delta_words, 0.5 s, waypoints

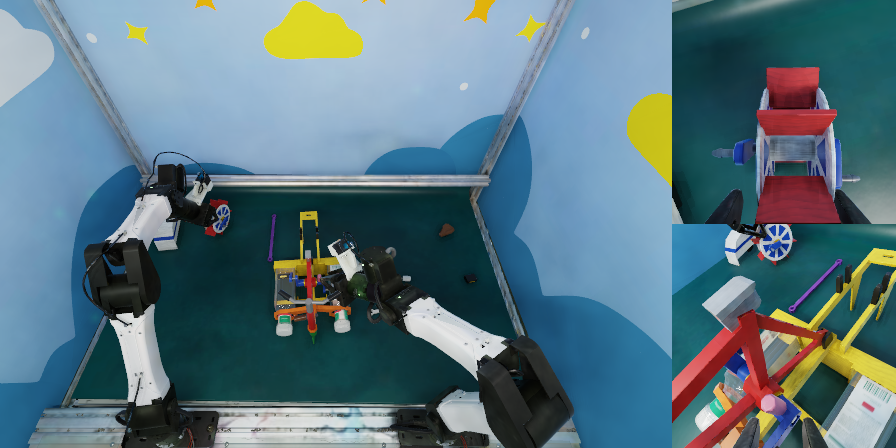R -15 719 403, -72 51 47, 66 28 70, 26. L -401 774 652, 14 86 49, 96 1 -28, 54. Camera 871, 0 78 63, 100 0 0

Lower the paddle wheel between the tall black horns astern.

R right 0 open 1 L right 4 down 6 near 1 cw 1 open 1
